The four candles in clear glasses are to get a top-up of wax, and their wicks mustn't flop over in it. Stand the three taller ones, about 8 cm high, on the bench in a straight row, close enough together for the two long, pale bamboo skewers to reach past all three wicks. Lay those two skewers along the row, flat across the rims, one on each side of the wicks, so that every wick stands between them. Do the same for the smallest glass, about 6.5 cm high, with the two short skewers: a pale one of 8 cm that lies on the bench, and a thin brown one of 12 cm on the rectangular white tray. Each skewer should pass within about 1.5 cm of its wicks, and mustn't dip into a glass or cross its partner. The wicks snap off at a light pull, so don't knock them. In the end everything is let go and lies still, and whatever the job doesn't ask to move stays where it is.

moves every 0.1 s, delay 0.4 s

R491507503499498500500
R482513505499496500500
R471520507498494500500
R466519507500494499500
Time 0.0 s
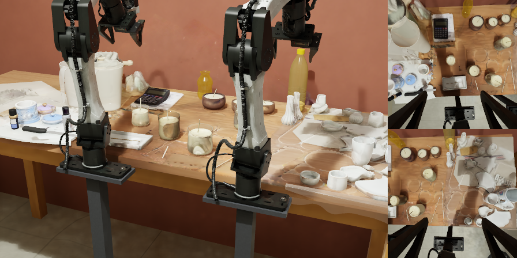C523 R571575555515588545593502464094 L450575600519588544592499461094

R467516506501495498500
R469516506501496498500
R470517507501497498500
R470519508500496498500
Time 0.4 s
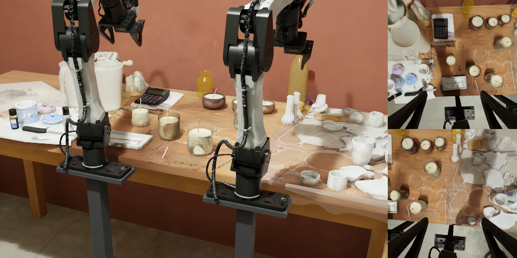C523 R564581557510590542596503471094 L450575600519588544592499461094

R481511506
R481510506502499498500
R478513507502499498500
R469519507500496499500
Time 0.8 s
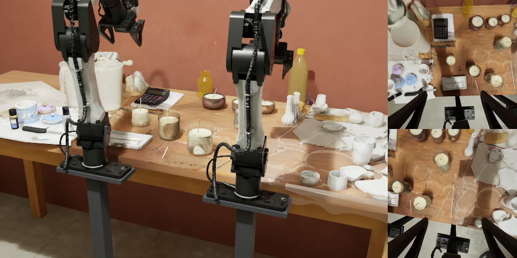C523 R550590559505592539598503481094 L450575600519588544592499461094

R479512505
R480512507501499499500
R478515508501499498500
R469522508499496498500
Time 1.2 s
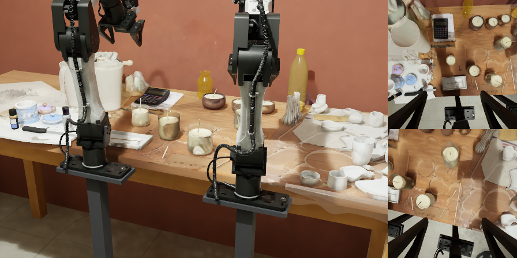C523 R543595560503592538599502487094 L450575600519588544592499461094

R479517507
R480518509499499498500
R478519509499498498500
R469525509498496498500
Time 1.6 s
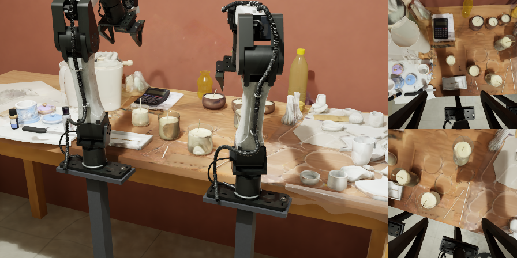C523 R532602561500593537600502494094 L450575600519588544592499461094

R479519507
R481517507499499499500
R483515507500499498500
R480517506499498498500
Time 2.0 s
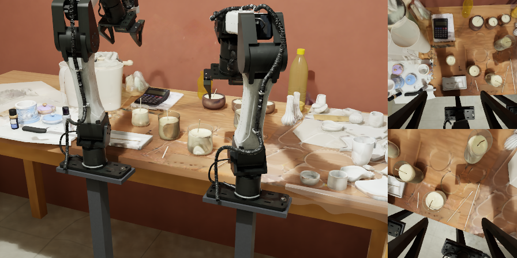C523 R525607563499594535600502499094 L450575600519588544592499461094

R482517504498498498500
R487513504499499498500
R493509503
R494508502
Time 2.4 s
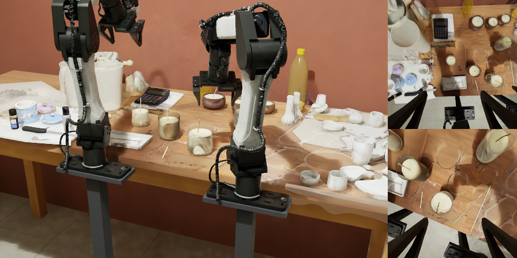C523 R516613565497595532600502505094 L450575600519588544592499461094

R495508501499500498500
R494509500
R494510500498499497500
R494510500498499497500
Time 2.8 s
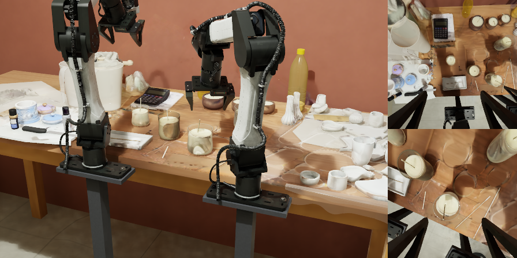C523 R513616566496595531600502507094 L450575600519588544592499461094

R494510500498499497500
R496507500
R498505500
R500503500
